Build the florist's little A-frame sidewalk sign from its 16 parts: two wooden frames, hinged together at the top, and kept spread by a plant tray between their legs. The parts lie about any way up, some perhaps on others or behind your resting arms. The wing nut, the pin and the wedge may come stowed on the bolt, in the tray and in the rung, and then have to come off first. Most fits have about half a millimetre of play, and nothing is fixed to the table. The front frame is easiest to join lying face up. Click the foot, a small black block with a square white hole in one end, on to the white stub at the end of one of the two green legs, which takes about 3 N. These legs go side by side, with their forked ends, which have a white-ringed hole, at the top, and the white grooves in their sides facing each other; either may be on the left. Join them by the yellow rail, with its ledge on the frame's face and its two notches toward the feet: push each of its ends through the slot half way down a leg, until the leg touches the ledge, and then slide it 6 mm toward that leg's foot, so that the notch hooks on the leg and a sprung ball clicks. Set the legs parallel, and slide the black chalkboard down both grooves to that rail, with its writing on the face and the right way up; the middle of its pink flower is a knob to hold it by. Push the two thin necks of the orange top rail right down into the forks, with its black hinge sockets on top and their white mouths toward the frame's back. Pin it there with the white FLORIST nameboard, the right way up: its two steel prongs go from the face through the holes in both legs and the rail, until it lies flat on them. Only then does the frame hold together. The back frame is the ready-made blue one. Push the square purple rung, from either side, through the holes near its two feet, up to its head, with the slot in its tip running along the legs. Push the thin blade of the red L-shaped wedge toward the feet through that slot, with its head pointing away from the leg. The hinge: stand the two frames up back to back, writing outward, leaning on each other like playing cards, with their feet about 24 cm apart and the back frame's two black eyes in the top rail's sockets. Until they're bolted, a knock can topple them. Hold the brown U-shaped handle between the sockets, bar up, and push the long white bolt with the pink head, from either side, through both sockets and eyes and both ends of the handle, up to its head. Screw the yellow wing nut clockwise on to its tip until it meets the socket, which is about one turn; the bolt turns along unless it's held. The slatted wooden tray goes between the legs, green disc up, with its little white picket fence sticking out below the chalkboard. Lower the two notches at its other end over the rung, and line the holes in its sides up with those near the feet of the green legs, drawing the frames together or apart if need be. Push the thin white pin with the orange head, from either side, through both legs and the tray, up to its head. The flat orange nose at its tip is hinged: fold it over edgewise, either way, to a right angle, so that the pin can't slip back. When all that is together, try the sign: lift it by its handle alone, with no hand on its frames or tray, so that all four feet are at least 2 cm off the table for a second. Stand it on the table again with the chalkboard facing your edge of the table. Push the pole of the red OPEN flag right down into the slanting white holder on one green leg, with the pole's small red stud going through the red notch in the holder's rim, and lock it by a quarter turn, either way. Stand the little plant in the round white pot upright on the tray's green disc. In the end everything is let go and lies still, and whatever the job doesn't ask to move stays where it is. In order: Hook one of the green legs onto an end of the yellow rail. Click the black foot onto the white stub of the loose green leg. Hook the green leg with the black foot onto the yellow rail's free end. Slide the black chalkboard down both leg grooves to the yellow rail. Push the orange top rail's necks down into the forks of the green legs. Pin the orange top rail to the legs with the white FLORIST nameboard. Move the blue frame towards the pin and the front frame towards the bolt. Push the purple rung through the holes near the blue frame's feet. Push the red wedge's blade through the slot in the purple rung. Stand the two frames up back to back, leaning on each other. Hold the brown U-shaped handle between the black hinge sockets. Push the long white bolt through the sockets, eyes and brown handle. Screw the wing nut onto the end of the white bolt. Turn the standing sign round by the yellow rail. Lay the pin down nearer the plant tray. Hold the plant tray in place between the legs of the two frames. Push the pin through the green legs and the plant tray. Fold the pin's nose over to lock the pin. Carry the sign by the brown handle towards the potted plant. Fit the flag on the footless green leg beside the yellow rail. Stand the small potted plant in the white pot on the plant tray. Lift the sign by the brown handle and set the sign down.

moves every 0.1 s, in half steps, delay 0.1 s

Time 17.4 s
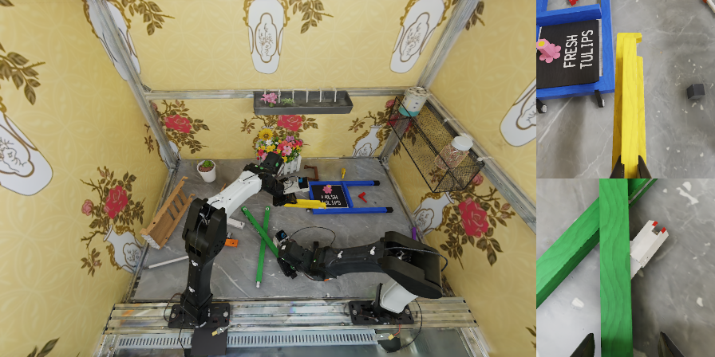C549 R510718334460580544581508558046 L524682376567574503496508400010

R484514499496494500500
R486506497498494500500
R484502495498492502500
R484500495498492502500
R486502495498492502500
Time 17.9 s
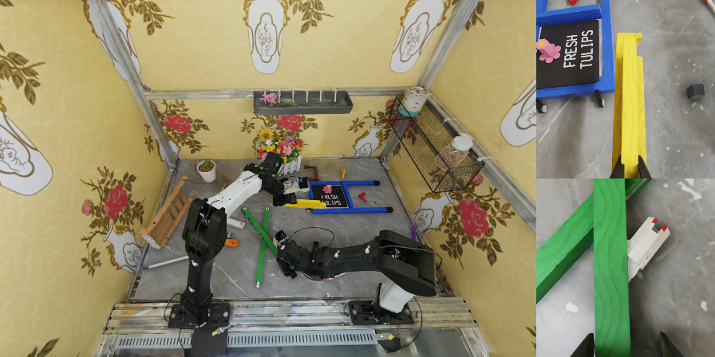C549 R510720335461581544581508557046 L524682376567574503496508400010

R488502497498494500500
R490500499
R492496499
R496496500
hold
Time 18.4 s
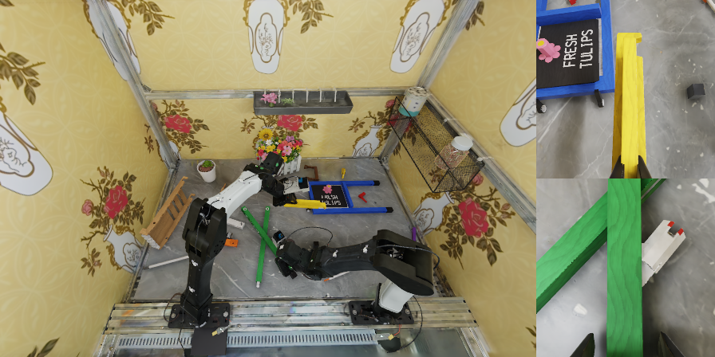C549 R508720334459581542580509560046 L524683376567574503496507400010

hold
hold
R502500500500500500460
R502500500500500500460
R502500500500500500475
R502500500500502500481
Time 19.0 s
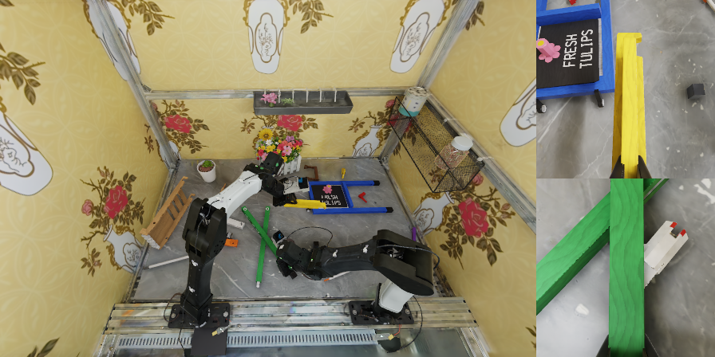C549 R508720334459581542579510560020 L524683376567574503496507400010

R502500500500502500481
R502500500500502500481
R502478500
R502456500
R502440500
R498426502
R496440502
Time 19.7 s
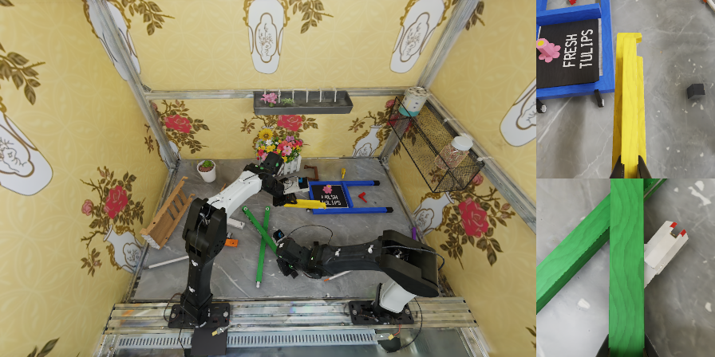C549 R509717334460582541580508560020 L524683376567574503496507400010

R498464502
R502484500
R500488500
R496484502
R494482503
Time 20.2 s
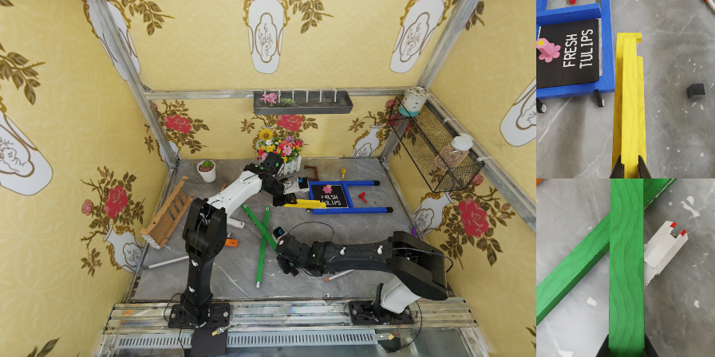C549 R509713334461582541580508560020 L524683376567574503496507400010

R494482503
R494484505
R494486505
R494492505
R496496502
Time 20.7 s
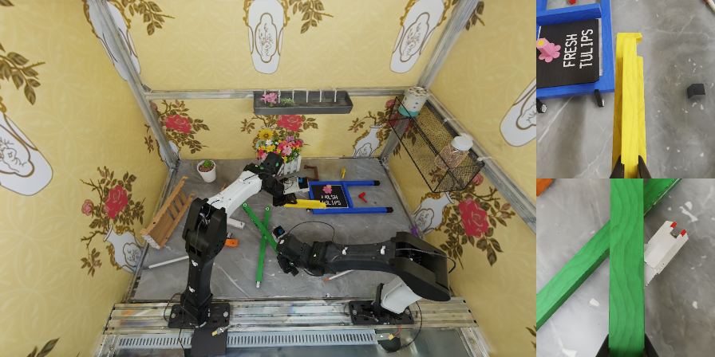C549 R509711334460582541580509560020 L524683376567574503496507400010

hold
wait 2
R536488519492514505490
R569476536485530507490
R604468543477542512490
R621480534471546511490
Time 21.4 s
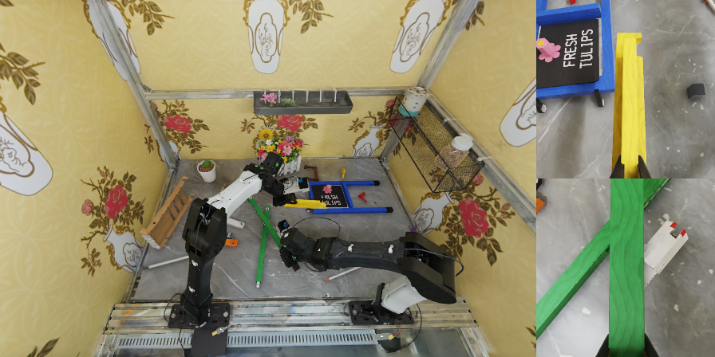C549 R513705340459580545585515551020 L524683376567574503496507400010

R637498510463550511490
R648508497457552512490
R651510481453556514490
R646510469453558518490
R621514461464548507490
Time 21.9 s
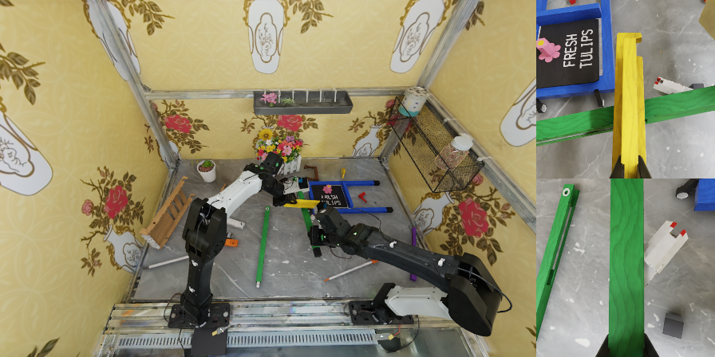C549 R537697348465580549594531516020 L524683376567574503496507400010

R601520459472538496490
R568518470488520475490
R549514484501508460490
R538500501513500447490
R531482513525494440490
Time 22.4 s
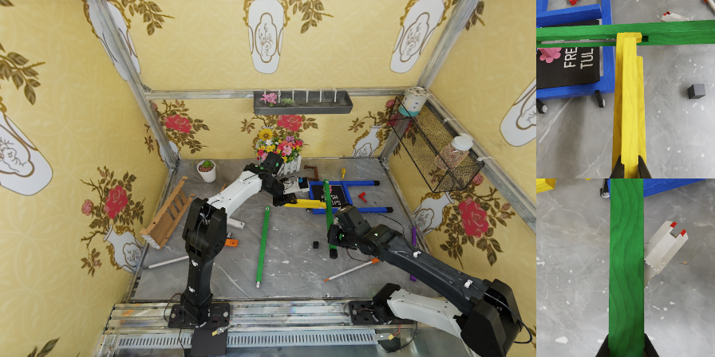C549 R555694345479584550595529490020 L524683376567574503496508400010

R527486516520496452490
R527498512511498465490
R527508506502502476490
R518512500498500482490
R512512499497498484490
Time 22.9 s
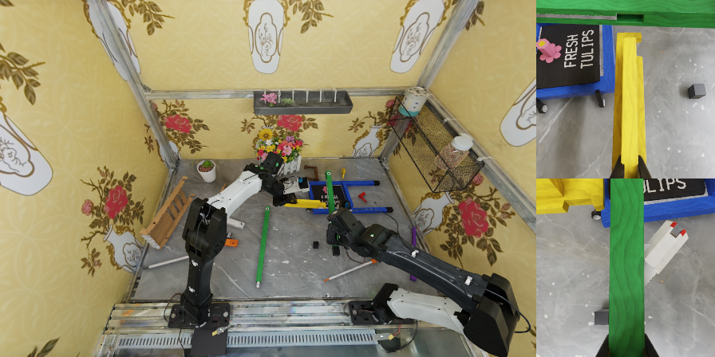C549 R557690348493581559599513494020 L524683376567574503496508400010

R510512499497498486490
R508510497497498490490
R504506498497498494490
hold
hold
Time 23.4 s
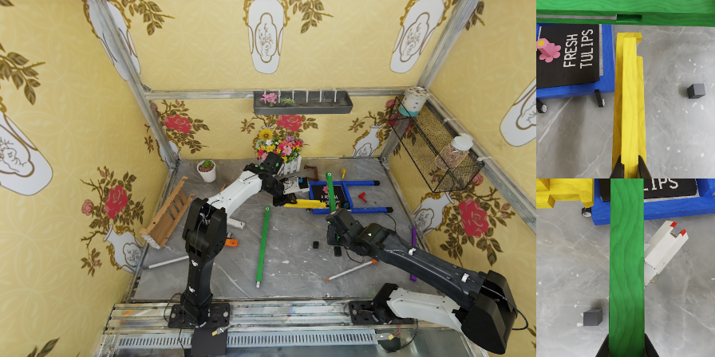C549 R559692348498582558600507495020 L524683376567574503496508400010

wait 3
R494502501
R490506503
R486508503500498502490
R485508507
R487502507
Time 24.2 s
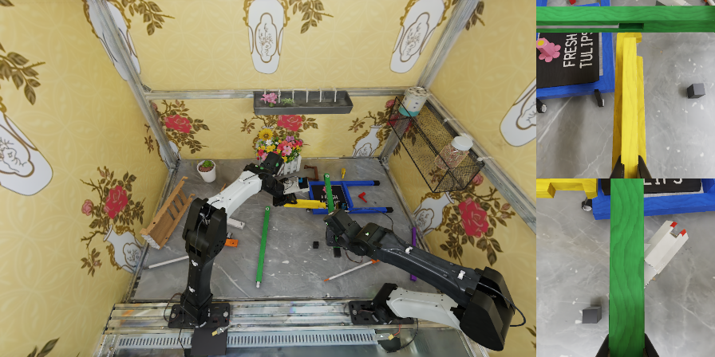C549 R558693347498583556600505496020 L524683376567574503496507400010

R491500507
R493498507503500506490
R495498506503502506490
R494498505503502506490
R494498505
R496498504
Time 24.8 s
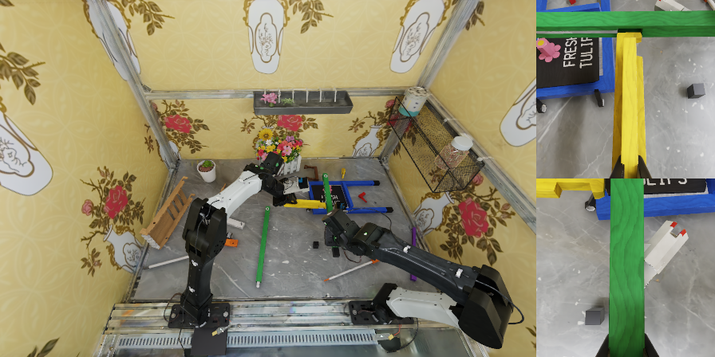C549 R557693348497582557600505497020 L524683376567574503496507400010

hold
hold
hold
hold
R500504498
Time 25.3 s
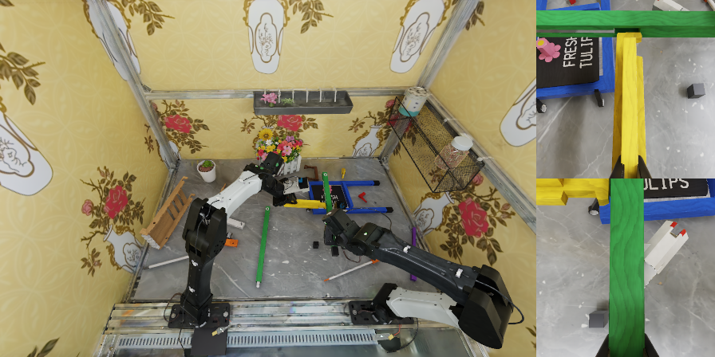C549 R556693348496582558600507497020 L524683376567574503496507400010

R500502498
R500504496
R500504496
R500504496
R502504498
R502504498
R500504498
R500504498
R502504498
R502504500
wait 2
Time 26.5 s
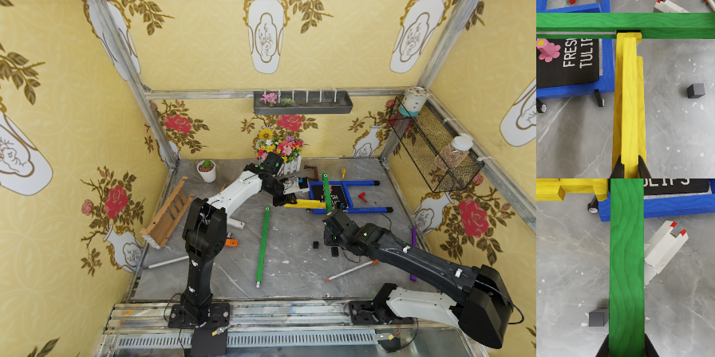C549 R556693348496582557600507496020 L524683376567574503496507400010

hold
R496498500
R492498501
R490498501
R488498501
R486496503
R486492505
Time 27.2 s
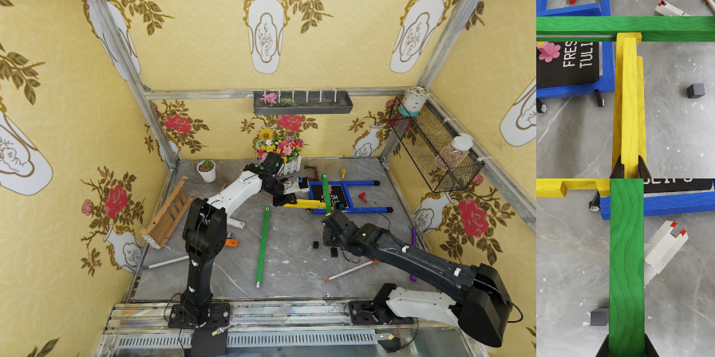C549 R555694348496582557600507496020 L524683376567574503496507400010

R488490505
R489486507
R491486507
R491484507
R491486507
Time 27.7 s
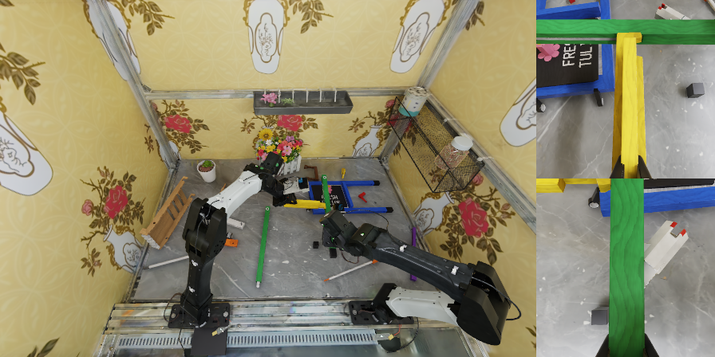C549 R555695347496583556600507495020 L524683376566575503496507400010

R491486507
R493486507
R493486507
R493488507
R493490507
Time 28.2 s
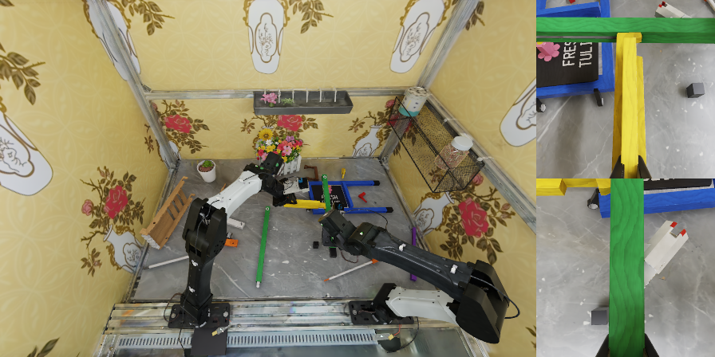C549 R555694347498583556600506495020 L524683376566575503496507400010

R492492505
R492494505
R492496503
hold
R502504500
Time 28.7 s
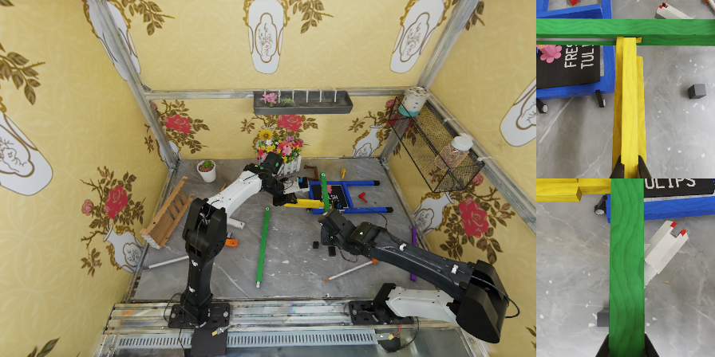C549 R554693348496582557600507496020 L524682376567574503496508400010

R504504500
R504504500
R504504500
R504504500
R504504500
R504504498
R502504498
R502504498
R486500499498498500490 L506498495500502500491
R468498499498494500490 L511496493500504498491
R452494500500492504490 L517492490500506496491
R442488501501492508490 L525488488501508492491
R456486502503494508490 L525486490501508490491
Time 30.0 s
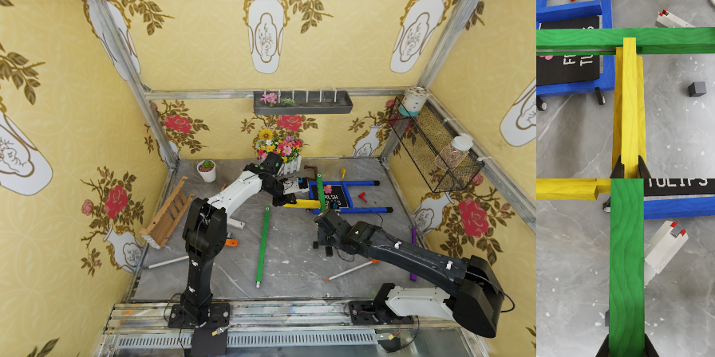C549 R550693348495582557600507499020 L524683376566575503496507400010

R468484503503496508490 L525484492503508490491
R484478519506502505490 L522494474495512492491
R495472539512508503490 L518502456488514495491
R493472537512506503490 L518502456488514495491
R493474531512504505490 L518502458488514495491
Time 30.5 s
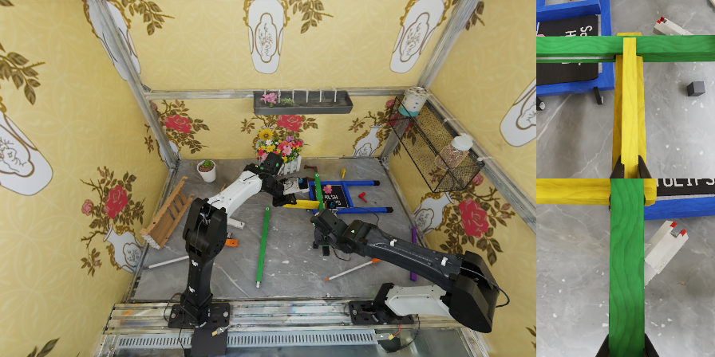C549 R548693349495582556600507498020 L524683376566575503496507400010

R499486514506502499490 L511496483496506496491
R506496505500502496490 L501494506502500498491
R506496505 L502494504
R506496505 L502494502
R506496505 L504494502
R506496505 L502494502
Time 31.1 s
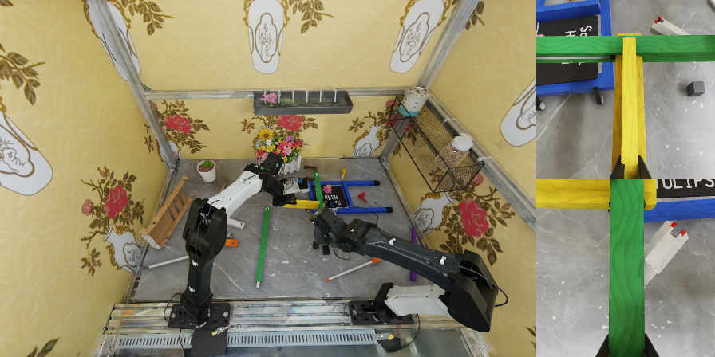C549 R548693350496583556600507498020 L524683376566575503496507400010

R506496505 L504494502
R505496506 L504494502
R504496504 L504494500
R504496502 L502496500
R506498501 L502496500
R506498501 L502496500
R504500500 L502498498
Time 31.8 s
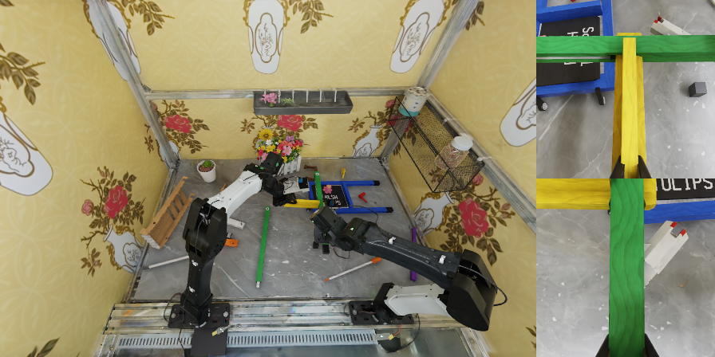C549 R548693350496583556600506497020 L524683376566575503496508400010

R504500500 L502498498
R504500500 L502498496
R504500500
R504500500
R504500500
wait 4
R480494500503492506490 L517494492501506494491
R458486500503484514490 L533488489503510492491
R458486500503486514490 L531488489503510492491
R462486501503486514490 L529488489503510492491
R475482516509496511490 L521502466492512497491
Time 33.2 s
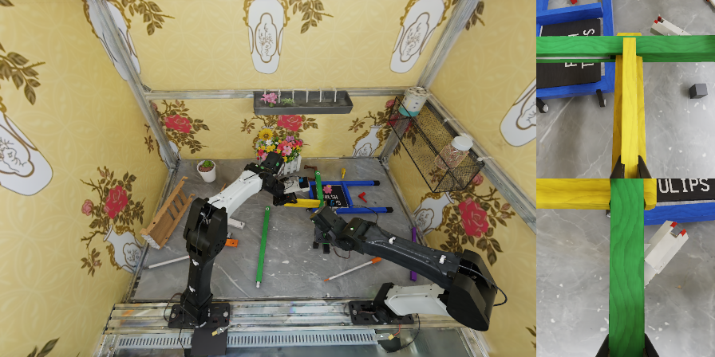C549 R549692350497582557600506497020 L524683376566575503496508400010

R491474531515504509490 L513514443482514502491
R489474531515504509490 L513514445482514502491
R486476527515502509490 L513512447484514499491
R493490513506500505490 L506508475492506501491
R500502500500500500490 L496504504502498502491
L496504502
L498504500
L498504498
L498504498
L498504498
L498506498
L498504498
L498504498
L498504498
L498504498
L498504500
L498504498
L498504498
R466494501501498506490 L517494492502506496491
R432484502501496512490 L535482485503512490491
R436474504494496519490 L535482485503512488491
R442464503486492529490 L535480485503512488491
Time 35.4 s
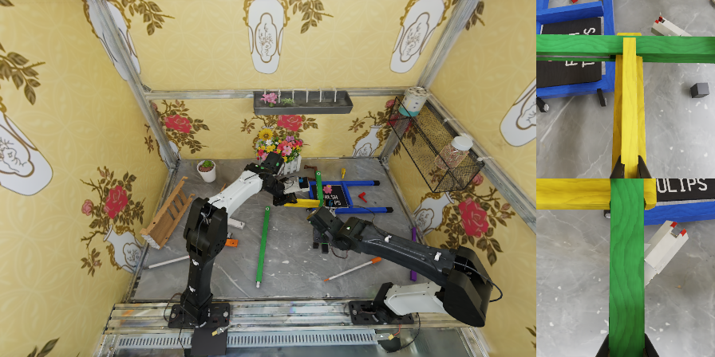C549 R548693351500582557600504495020 L524683377566575504496508400010

R454468498493480533490 L537480483503512488491
R454476498499472536490 L537482483503512490491
R460488497513466531490 L537482483505512490491
R464498497524464524490 L535482485505514490491
R460498501523464516490 L531482487505514490491
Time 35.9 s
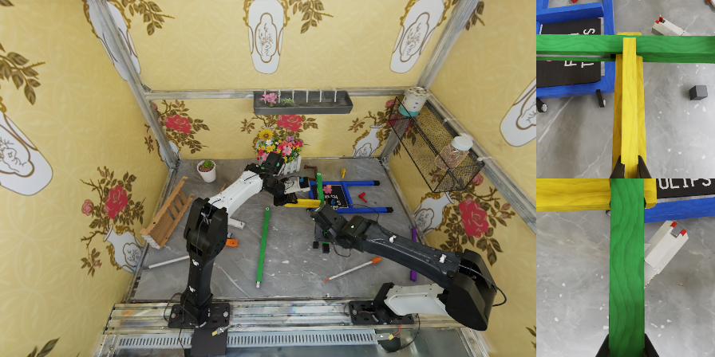C549 R549692350495583556600509496020 L525683376566575503497507400010

R457492508519468508490 L525482492503510490491
R449478510504474502490 L519482492501508488491
R444470507492478499490 L517482490497506490491
R434466504482486502490 L515486489497506490491
R426466500479492508490 L513488485495506492491
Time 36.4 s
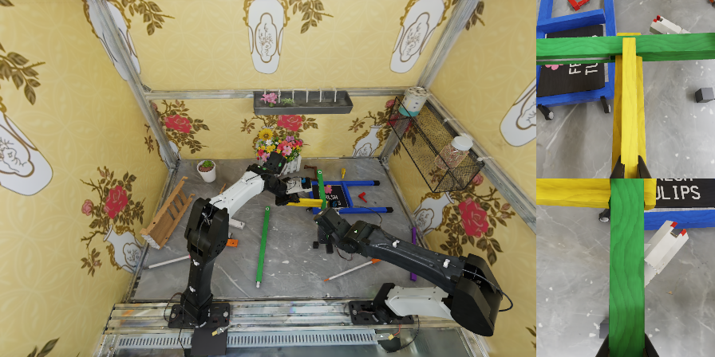C549 R551692351499581559600502498020 L527682377567574505495512401010

R425480494487494517490 L514492481495508494491
R425494492498496524490 L516496477498510496491
R429504494513490531490 L516496479498508498491
R430510498519486536490 L516496479498506498491
R447500509521482538490 L509506467490506501491
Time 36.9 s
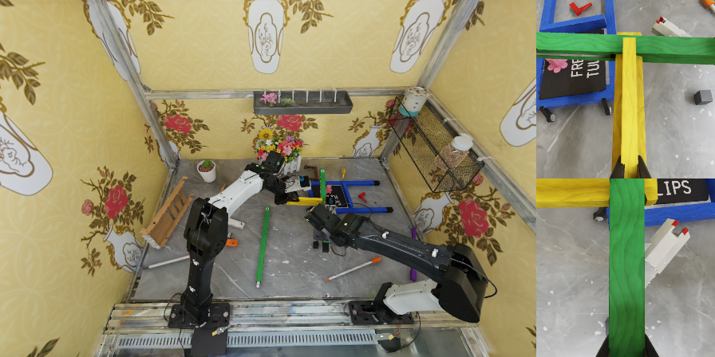C549 R549692351505582557599501490020 L527682377569572504494512401010

R461486517519478536490 L504510455482506504491
R474466528510478527490 L495516444474508506491
R483448540502476522490 L486524435467508509491
R479446538499478512490 L484524437467506509491
R477446534499478506490 L484522435467508509491
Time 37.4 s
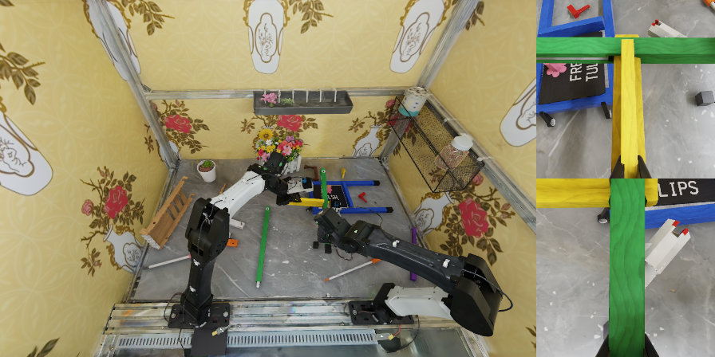C549 R552693351497581559600507495020 L528682377569572505493513401010

R468460527508488501490 L482524433469510509491
R462476525518494498490 L482526431471512509491
R456488524526502500490 L482530431471512511491
R454496526532510499490 L482528431473512510491
R452490526527512510490 L482528433473512510491
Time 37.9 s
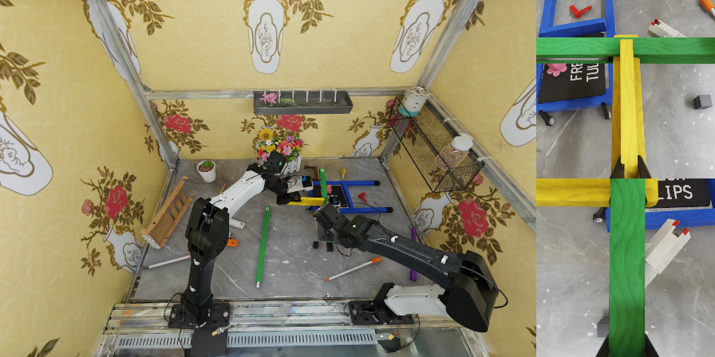C549 R552692352502582558600501494020 L528681377569572504494512401010

R452484530519512516490 L484528433471510511491
R457470532508504523490 L486528431467506511491
R459456534499500530490 L486528431465504511491
R465452531497490532490 L486528431465504509491
R469454531499484534490 L486528431467506509491
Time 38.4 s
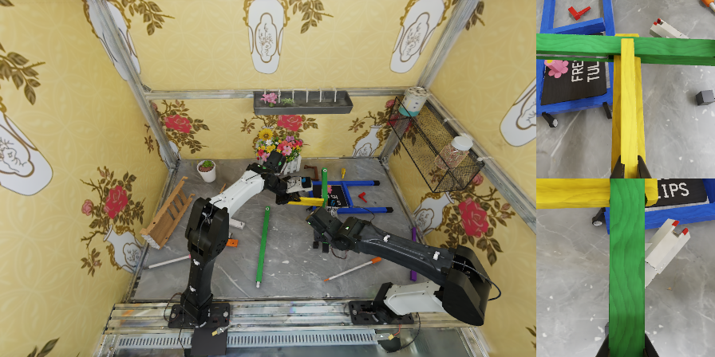C549 R550692351505580559599502488020 L528681377569572504492514401010

R474468528513478529490 L486528431469508511491
R480478524524476522490 L486528429469510511491
R478488524531478513490 L486530429471512511491
R476490526535482505490 L484528433473512510491
R472488525520490498490 L480524454479506510491
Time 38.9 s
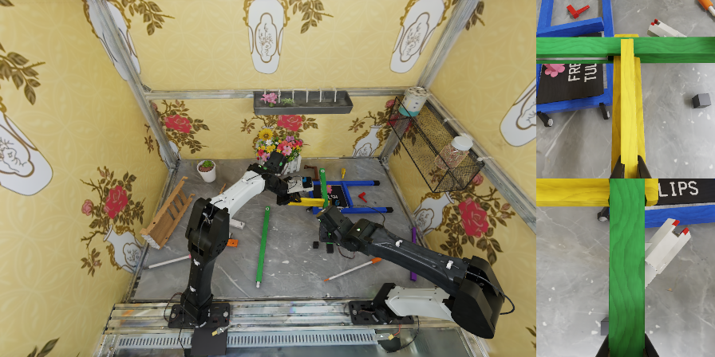C549 R553693351497581559600506497020 L528681377569572504493511401010

R471488515507496491490 L475522470483502510491
R472490506496500498490 L471518486487496509491
R476494496488502505490 L464516503491490511490
R479496494491500509490 L468516499489490509490
R481498494493498509490 L470516497489490509491
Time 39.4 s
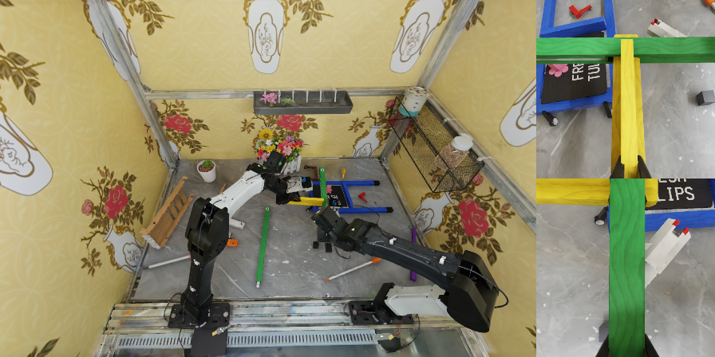C549 R552693352501580559600502495020 L528681378569572505492514401010

R480498496493496509490 L470516497489490511491
R480500496493496507490 L470516497489490511491
R479500494493494509490 L470516497489490511491
R477500494495494508490 L470516497489490511491
R482500496495494508490 L472516496491490509491
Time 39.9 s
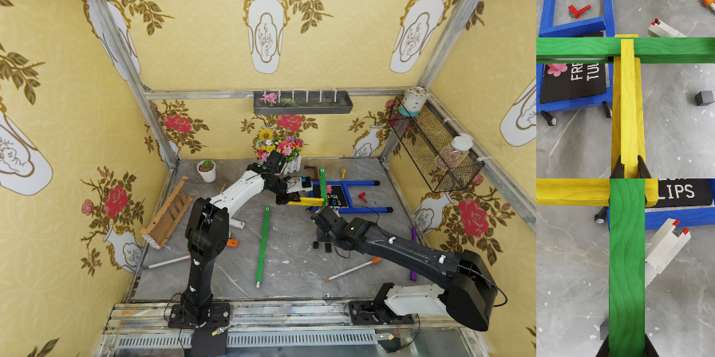C549 R551693351501581558600503494020 L528681377569573504493512401010

R484498497497496506490 L474514498493492509491
R488496501 L478510500495492506491
R492492505 L482504504499494506491
R497490506 L486502505500496504491
R499490506 L490500505
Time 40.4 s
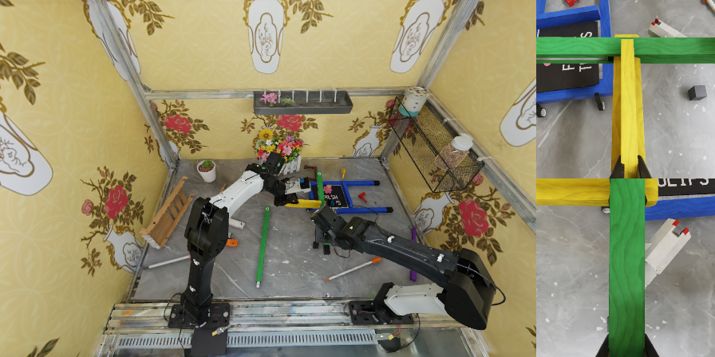C549 R550694350498584555600505496020 L526683376567574502494508400010

R499490506 L490500505
R501492506 L492502505
R501494506 L494502505
R503494506 L497504506
R502494504 L497504506
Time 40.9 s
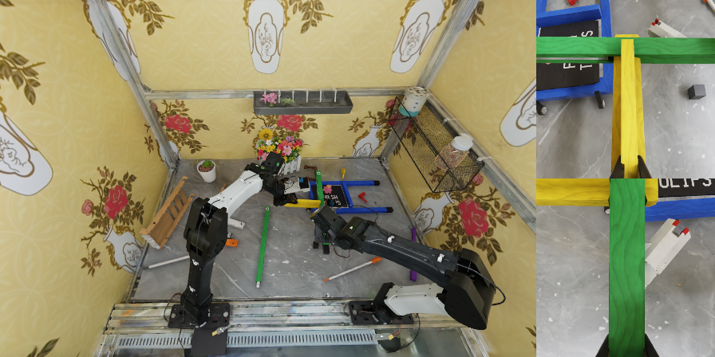C549 R549693350497583555600506497020 L525682376567574503495508400010

R502494504 L497504506
R500494504 L497504506
R502494504 L496504504
R502494504 L496504504
R502494504 L496502504
R502496504 L498504504
R502496504 L498504504
R502496504 L498504504
R502496504 L498504504
R502496504 L498504504
R500496504 L498504504
R500498502 L498504502
L498506502
L498506502
L498506502
R502498502502502500522 L498506502
R502498502502500500522 L498506502
R502502500500500500519 L500506500
R502526478484496495500 L513492511505500492491
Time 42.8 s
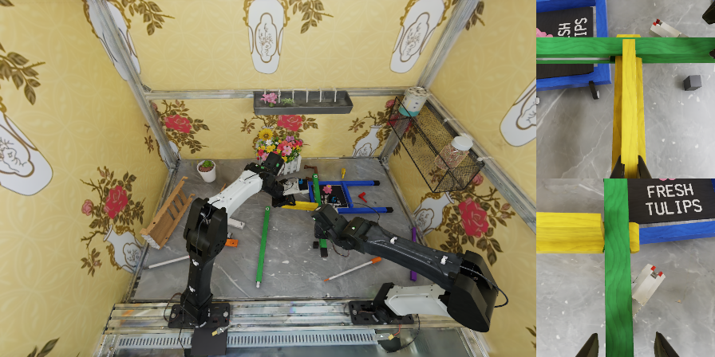C549 R549689354497578563600508495041 L523684375563578501496505400010

R503542468475494492500 L517488517507500489491
R505542467475494492500 L517486517507500489491
R506520457477494494500 L517484517507500489491
R503492448482494498500 L515486513505500490491
R503470448486496499500 L513488507503500492491
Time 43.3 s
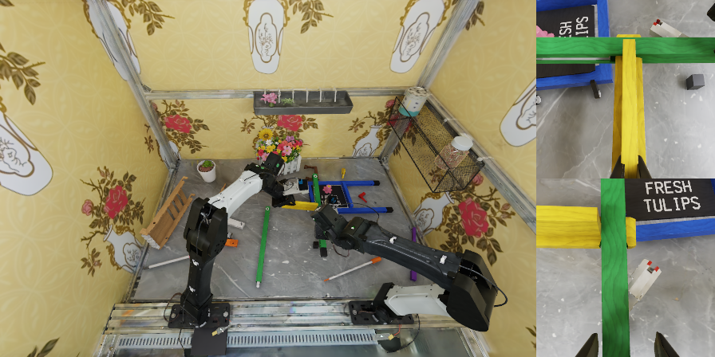C549 R549690353499579561600505495041 L523684375563578502496507400010

R502456450492498501500 L508490503501500494491
R507470461492500501500 L504496500
R510492471492502499500
R514506479492502497500
R511506483494502499500
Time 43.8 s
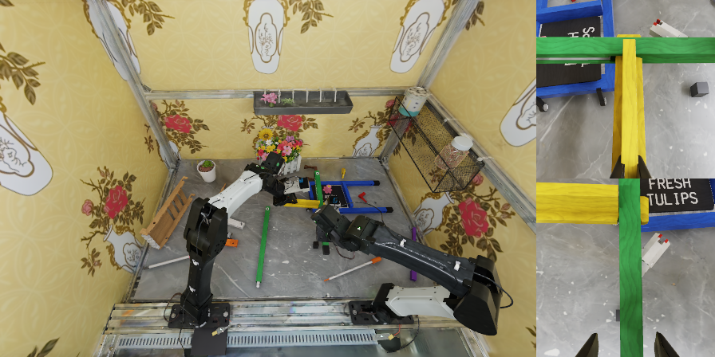C549 R548684348497581559600506497041 L524683376566575504496508400010

R507504487
R505502488
R503502490
R501500492
R499502494
